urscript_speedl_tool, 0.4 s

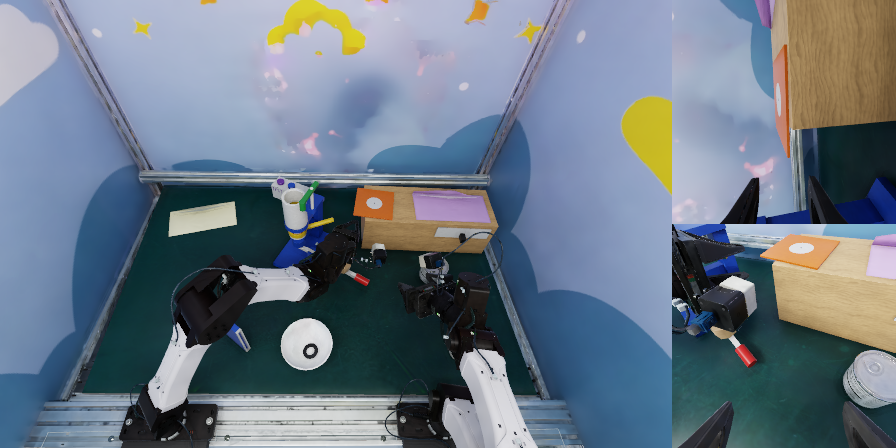R 214 724 411, -36 48 80, 92 6 38, 79. L 66 722 579, 39 17 91, -5 99 -16, 35. Camera 880, 2 77 63, 100 -2 0

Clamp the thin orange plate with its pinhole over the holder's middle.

speedl(in_tool([-0.011, -0.012, 0.003, 0.00, -0.01, -0.03]), a=5) # right
rq_move(39) # right
speedl(in_tool([-0.004, 0.012, 0.039, -0.02, -0.01, 0.00]), a=5) # left
rq_move(162) # left
